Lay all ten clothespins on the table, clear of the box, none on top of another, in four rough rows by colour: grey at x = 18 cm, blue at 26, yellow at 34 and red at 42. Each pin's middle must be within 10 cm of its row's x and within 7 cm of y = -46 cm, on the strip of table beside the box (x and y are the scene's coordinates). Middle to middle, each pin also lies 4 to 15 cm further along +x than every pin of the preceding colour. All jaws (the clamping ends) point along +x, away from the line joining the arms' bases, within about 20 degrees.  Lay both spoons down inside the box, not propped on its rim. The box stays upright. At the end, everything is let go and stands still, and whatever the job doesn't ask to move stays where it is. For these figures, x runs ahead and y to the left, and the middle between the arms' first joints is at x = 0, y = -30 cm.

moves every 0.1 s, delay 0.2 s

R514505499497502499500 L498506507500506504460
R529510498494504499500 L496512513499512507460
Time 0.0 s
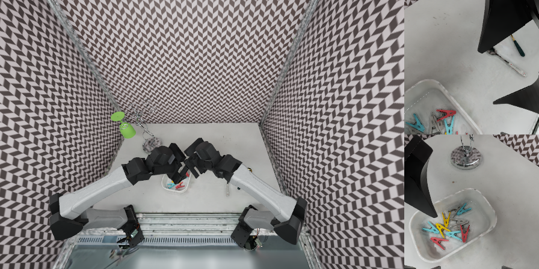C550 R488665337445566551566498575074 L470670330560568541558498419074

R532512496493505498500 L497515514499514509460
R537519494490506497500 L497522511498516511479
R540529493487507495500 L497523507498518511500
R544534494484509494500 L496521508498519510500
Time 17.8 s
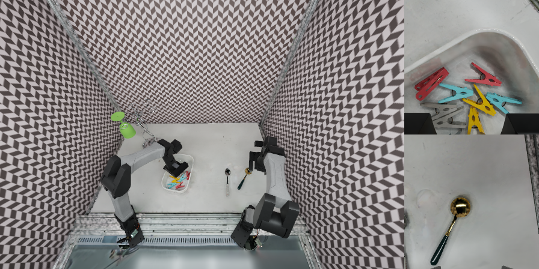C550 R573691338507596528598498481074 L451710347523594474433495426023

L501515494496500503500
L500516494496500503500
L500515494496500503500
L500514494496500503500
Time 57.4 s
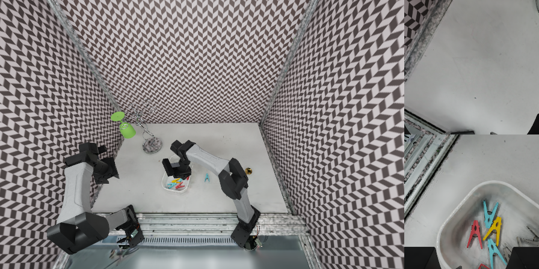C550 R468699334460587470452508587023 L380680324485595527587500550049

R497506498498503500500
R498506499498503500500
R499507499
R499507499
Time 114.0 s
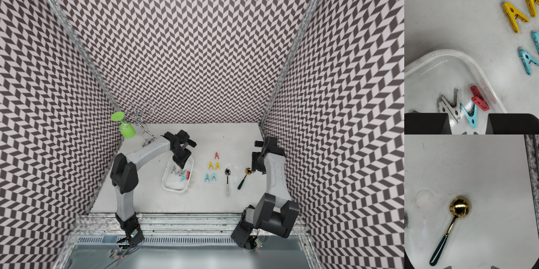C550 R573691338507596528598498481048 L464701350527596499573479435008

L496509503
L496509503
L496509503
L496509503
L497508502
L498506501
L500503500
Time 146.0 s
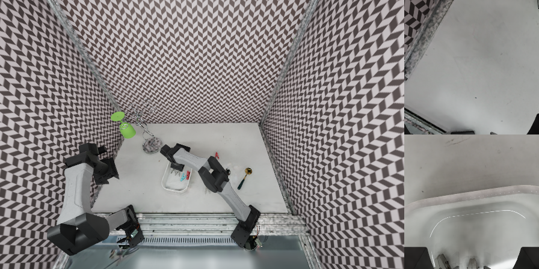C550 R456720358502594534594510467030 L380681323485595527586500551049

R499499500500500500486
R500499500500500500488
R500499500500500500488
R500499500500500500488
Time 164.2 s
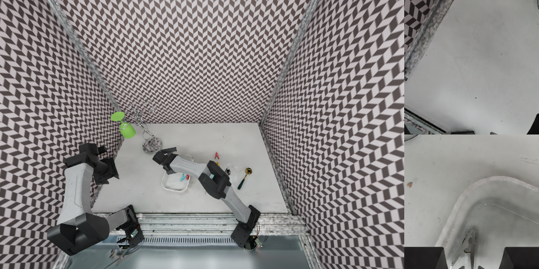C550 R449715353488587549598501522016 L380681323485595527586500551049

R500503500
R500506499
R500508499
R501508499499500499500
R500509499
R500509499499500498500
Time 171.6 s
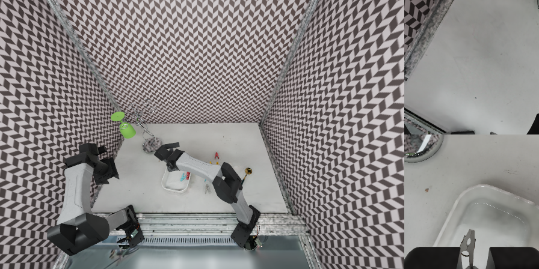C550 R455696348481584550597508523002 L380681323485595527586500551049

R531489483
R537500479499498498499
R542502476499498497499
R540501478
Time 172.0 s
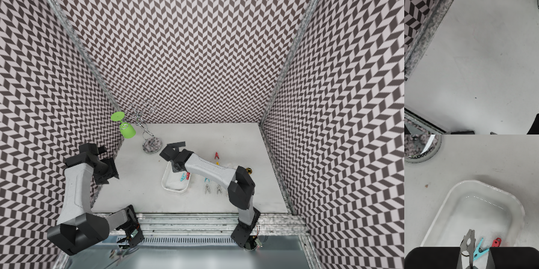C550 R464688343480584551597509524002 L380681323485595527586500551049

R539505479501498500499
R541511478
R529509485
R530510485500498498499
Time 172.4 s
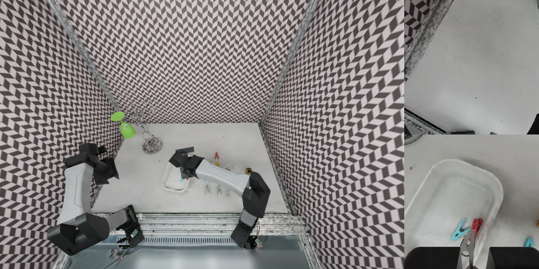C550 R476691336481585549597508525002 L380681323485595527586500551049

R532512484
R537515481500498498499
R538515480
R539516481500499499499
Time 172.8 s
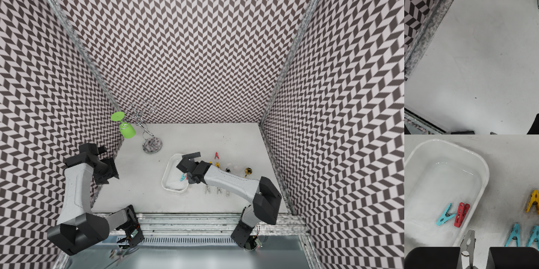C550 R485695330482586548596506526002 L380681323485595527586500551049

R535515483
R534516484500499498499
R535519482
R529516486
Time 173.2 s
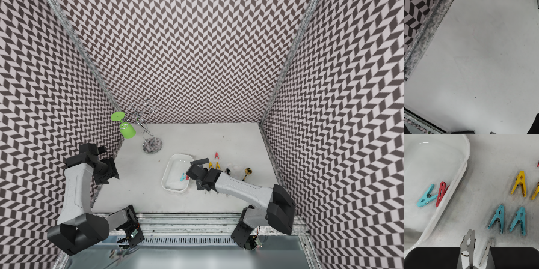C550 R495699324483586547596505527002 L380681323485595527586500551049

R528517486500499499499
R529520486
R531527485500499498499
R528528486
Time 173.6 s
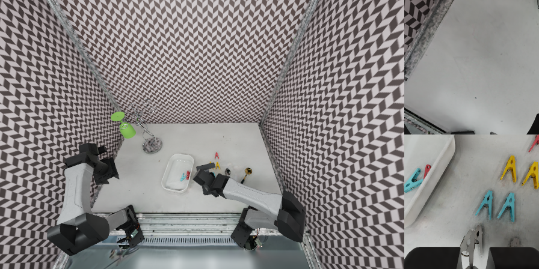C550 R503703319483587547596504527002 L380681323485595527586500551049

R520521491
R516521493
R512521496500499499499
R513521495
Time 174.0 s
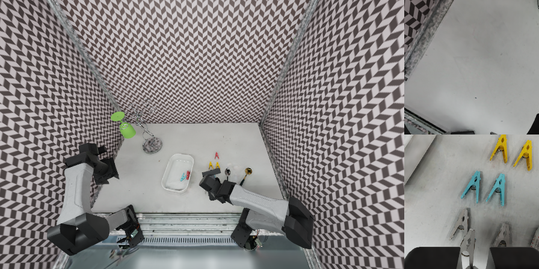C550 R510710315484587546596503528002 L380681323485595527586500551049

R513520496
R511518497500500498499
R511518497499500497499
R511517497499500496499
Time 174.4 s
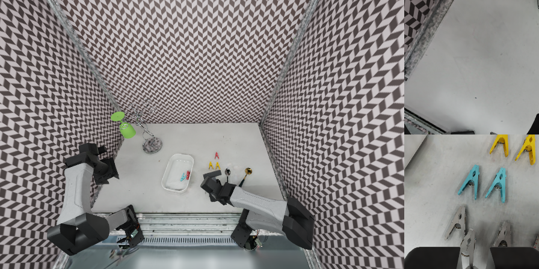C550 R511714315484587546596503528002 L380681323485595527586500551049

R511518497499500496499
R511516497500500497499
R511515499501501498499
R511515500502502498499
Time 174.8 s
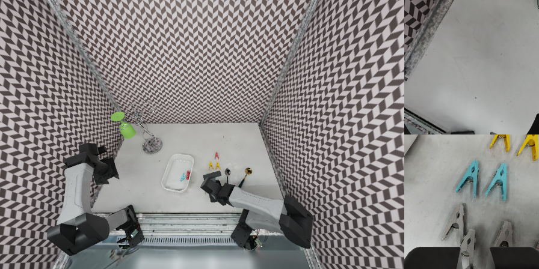C550 R511717315485588546596502528002 L380681323485595527586500551049

R513514499502502498499
R514513498501502497499
R514512497501502496499
R514511498500502496499
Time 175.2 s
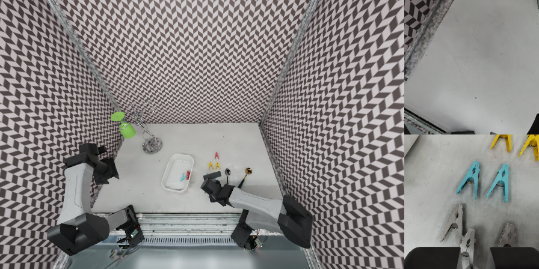C550 R511719315483587547596503528002 L380681323485595527586500551049

R514511498500501496499
R513511497500501496499
R512509497500501497499
R509505498
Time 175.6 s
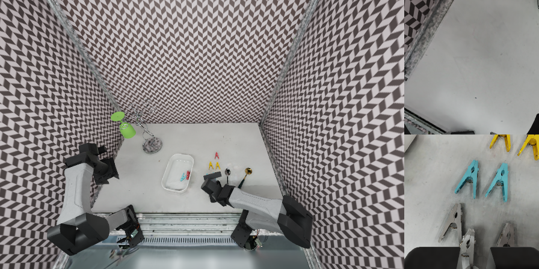C550 R512719315484587547596503527003 L380681323485595527586500551048

R507505498
R506504498
R503503498
R502502499
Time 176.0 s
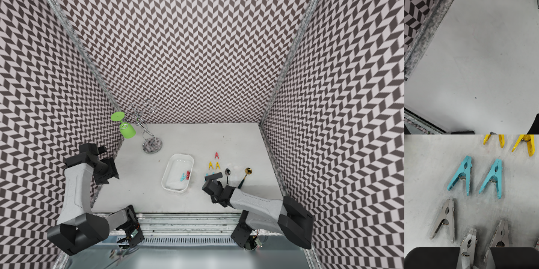C550 R514721315486587548596501526003 L380681323485595527586500551048

hold
hold
hold
R500500499500499500514
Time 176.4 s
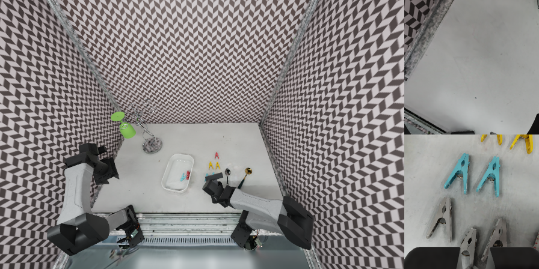C550 R514721315487587548597501526003 L380681323485595527586500551048

R500500499500499499512
R500500499500500499510
R495501498
R495501498
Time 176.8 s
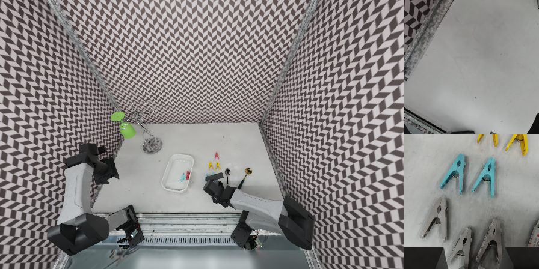C550 R516721315488586549596498526015 L380681323485595527586500551048

R496501498
R496501498
R496500498
R492487501502500507500
R487473504505500512500
R487469504506500513500
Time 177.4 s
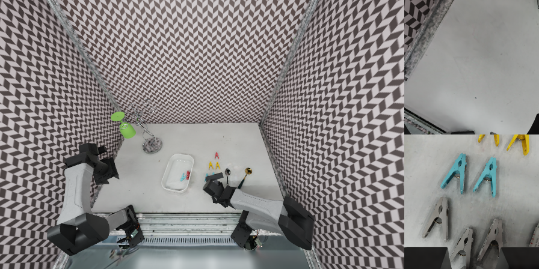C550 R515721315488586549596499527013 L380681323485595527586500551048

R488471505506501512500
R488471505502495503500
R486467507500489495500
R477462513500483493500
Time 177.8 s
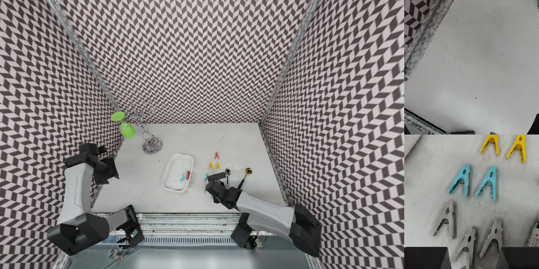C550 R515716315482584551596504528013 L380681323485595527586500551048

R470459518502480494500
R470464518502477493515
R472468517502476493515
R471471516502475493506
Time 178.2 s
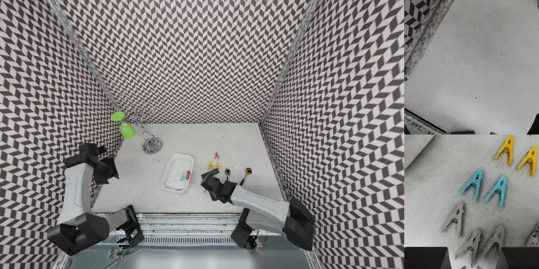C550 R512710316485588544591494542018 L380681323485595527586500551048

R471472516501475493500
R471474516501475493500
R471475516501474494500
R471475516501474495500
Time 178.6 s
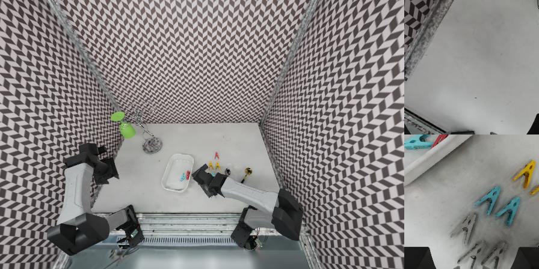C550 R507706319487592538577486562028 L380681323485595527586500551048

R471476515501473495500
R470477515501473495500
R471478514500472496500
R470478514500472496500
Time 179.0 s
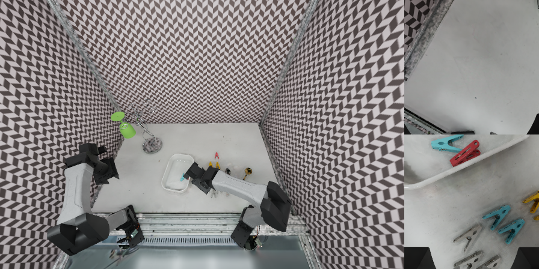C550 R503703323488594531558481579028 L380681323485595527586500551048

R470478513500472497500
R469479514500472498500
R469479513500471498500
R469480513500471498500
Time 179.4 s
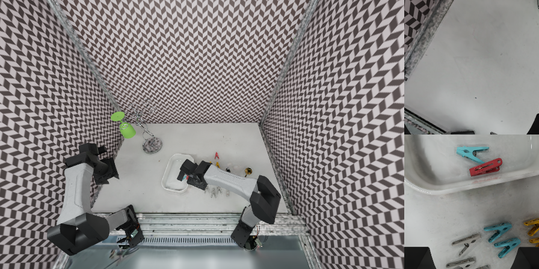C550 R498700326489596524535481592028 L380681323485595527586500551048

R469480513500471498500
R469481513500471499500
R469481512500470500500
R468482512500470500500
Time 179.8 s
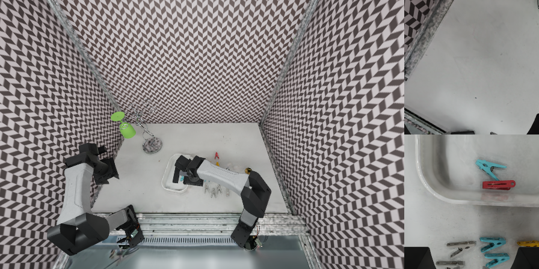C550 R493697329491598517508484598028 L380681323485595527586500551048

R468482513499470500500
R467484513499470501500
R467485513499470502500
R467486513499471502500
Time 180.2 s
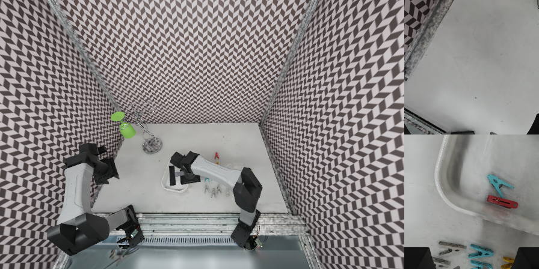C550 R489695332492599510481489597028 L380681323485595527586500551048

R467487514499471503500
R466489515499471503500
R467490515499471503500
R466493516499471504500
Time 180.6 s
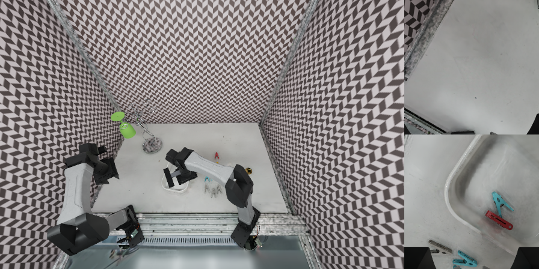C550 R482694335493600503454494589028 L380681323485595527586500551048

R466495517498471504500
R466498518498471505500
R466500520498472506500
R468503518499475506500
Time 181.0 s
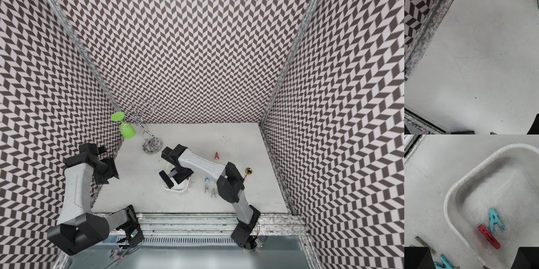C550 R475695338494600495431500573028 L380681323485595527586500551048

R471505516500479505500
R477501512501485505500
R483502509501491504500
R487502508502496504500
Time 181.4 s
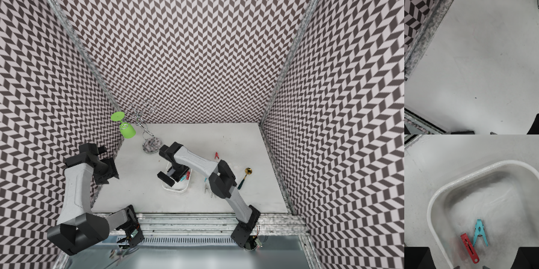C550 R468699343494599489416501555028 L380681323485595527586500551048

R489503507502498503500
R490503507502499503500
R492506505
R494508504
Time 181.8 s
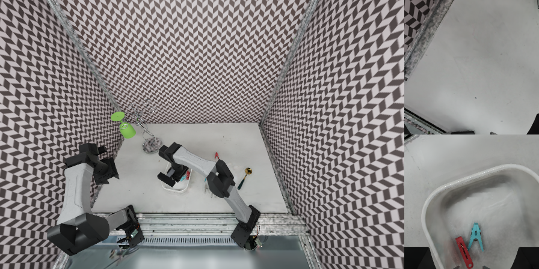C550 R467701343493599489414500550028 L380681323485595527586500551048

R496510503500500500500
R496509503
R495508504
R495507504
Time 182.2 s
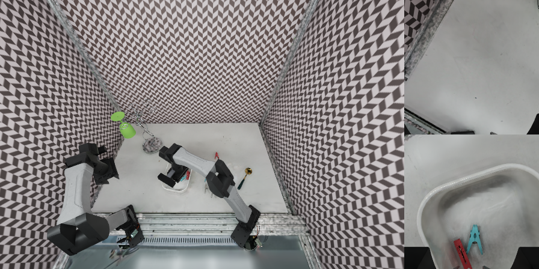C550 R467703343493599488413500550028 L380681323485595527586500551048

R496504504
R495502504
R495502504
R494501504
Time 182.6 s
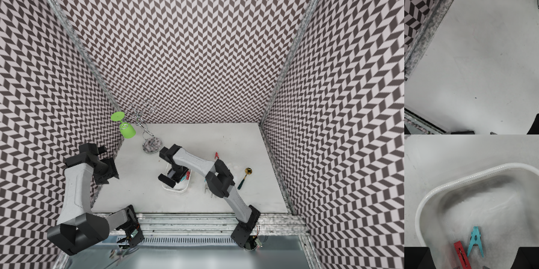C550 R467705343494599488413501550028 L380681323485595527586500551048

R494501504
R495500503
R496499503
R496497503
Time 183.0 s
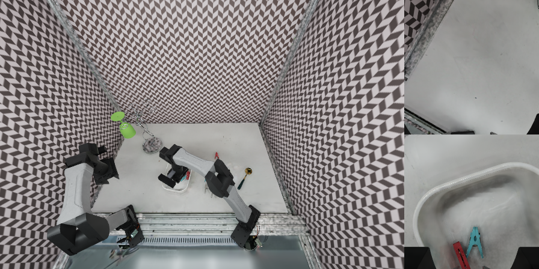C550 R466706343494599488413501550028 L380681323485595527586500551048

R496496503
R496496503
R497496502
R498497501
R499498501
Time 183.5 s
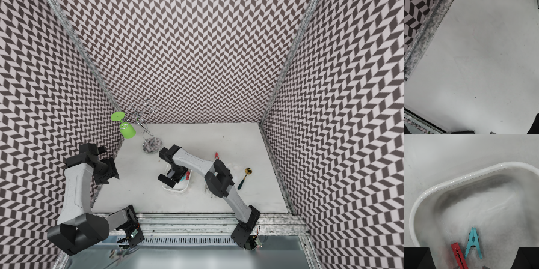C550 R466706344493599488413500550028 L380681323485595527586500551048

R499498501
R499498501
hold
hold
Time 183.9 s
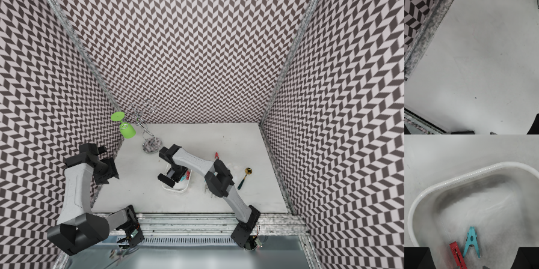C550 R465706344493599489413499550028 L380681323485595527586500551048

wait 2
R497507494
R494512489
R497514487
R502518483498501496500
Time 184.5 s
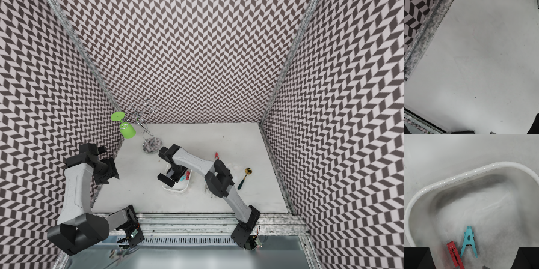C550 R464706345490599490414497550028 L380681323485595527586500551048

R502519482498500496500
R502517484498500496500
R505517486498500496500
R505517488498501496500
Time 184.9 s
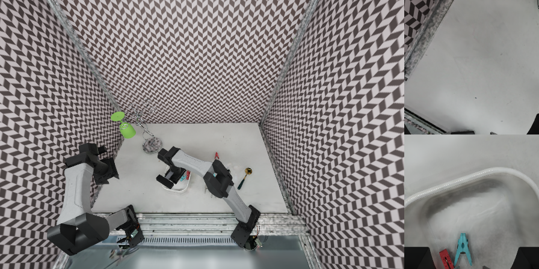C550 R462709344489599491414495550028 L380681323485595527586500551048

R506518487498501495500
R506518489498501496500
R507519490498500496500
R509518490497500495500
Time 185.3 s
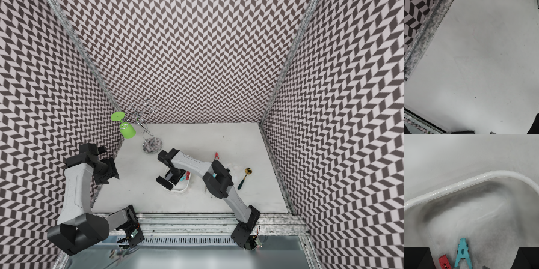C550 R461711343489599491414495551028 L380681323485595527586500551048

R508515490497500495500
R507513491498500496500
R507512491498500496500
R508512491498500496500
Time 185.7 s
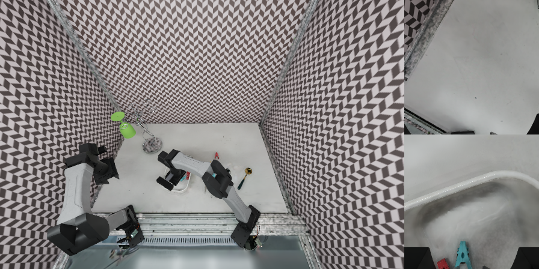C550 R461713343489599491414495551028 L380681323485595527586500551048

R508511491498500495500
R508511491498500495500
R506508492498500497500
R504506493498500497500
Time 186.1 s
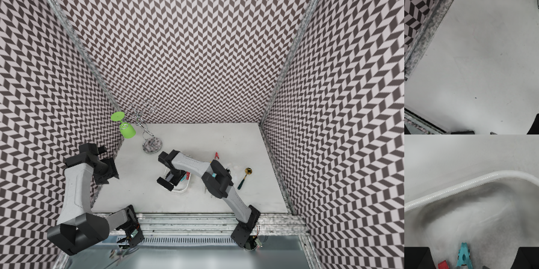C550 R462714343490599491414496551028 L380681323485595527586500551048

R502503495
R500500498
hold
hold
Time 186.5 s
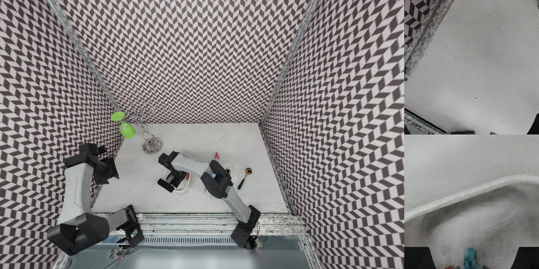C550 R463716341492599489414499551028 L380681323485595527586500551048

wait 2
R499499501
R499499501
R499498501
R499502501
R498505501
R500507501500500499500
R500509500
R499510500499500499500
R499509500
R498508501
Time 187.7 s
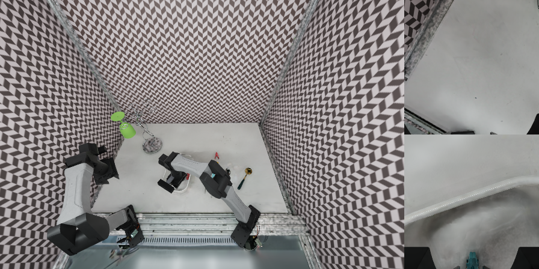C550 R464718341494599488414501552028 L380681323485595527586500551048

R498504501
R498503501
R499502501
R499502501
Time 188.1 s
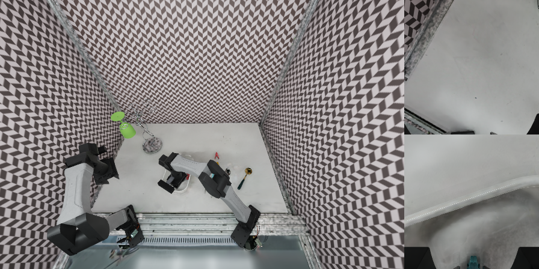C550 R464719341495599487414502552028 L380681323485595527586500551048

R499502501
R499502501
R500502500
R501502500
R502502500
R502502500
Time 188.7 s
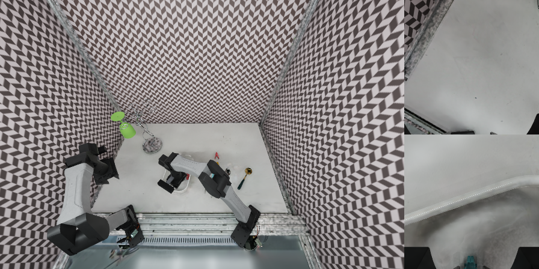C550 R463719341494599488414501552028 L380681323485595527586500551048

hold
hold
hold
hold
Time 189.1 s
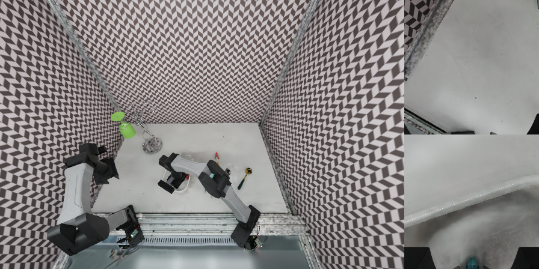C550 R464720341494599488414502552028 L380681323485595527586500551048

R500499501500499500473
R500499500500499499473
R500499501500500500487
R500499501500500500488
R499499500500500500488
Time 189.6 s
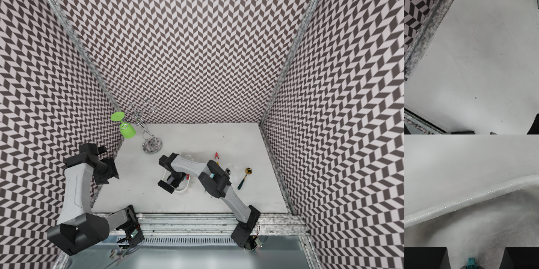C550 R464720341494599488414502552014 L380681323485595527586500551048

hold
R495486495501498502490
R490472489503496504490
R489457490505496508490
R489441493507497512490
R492433499508498514490
R496436500507499513490
R499452501506500510490
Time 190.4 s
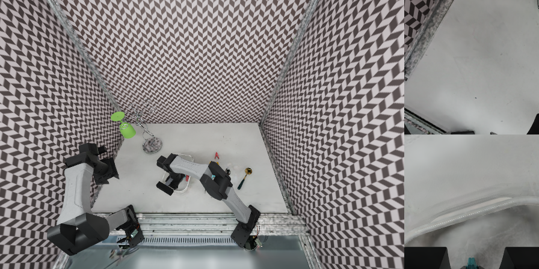C550 R462713338492599489413498549013 L380681323485595527586500551048

R500464503504501507490
R499473503503501506490
R499477503503500505490
R497477503504500506490
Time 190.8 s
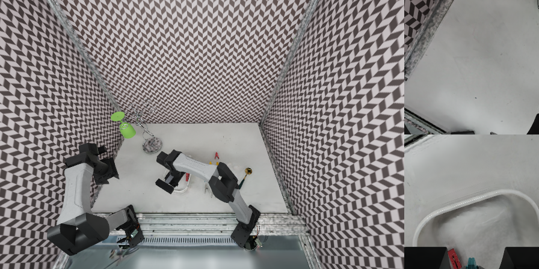C550 R463704338486599493413492549013 L380681323485595527586500551048

R496477503504500506490
R497477503503500506490
R497477503503500506490
R497480502503500505490
R497486503502500503490
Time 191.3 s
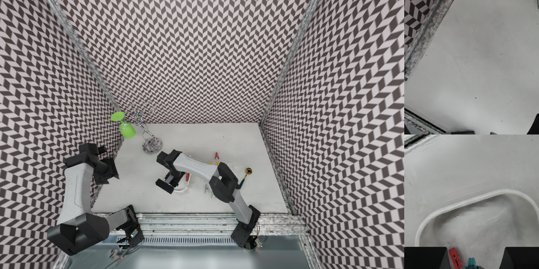C550 R463702338485599493413490549013 L380681323485595527586500551048

R498494502
hold
R501502500
R501502500
